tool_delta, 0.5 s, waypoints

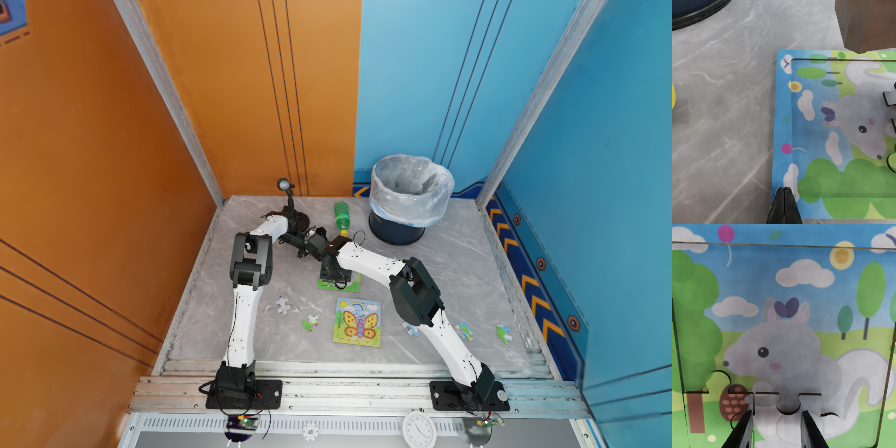R 0 876 476, 5 97 22, 99 -2 -12, 28. L -53 879 588, 81 58 -10, -11 -1 -99, 0. Camera 897, 0 77 64, 100 1 0

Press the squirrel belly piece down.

R494497506501496499488 L487504505499495498500
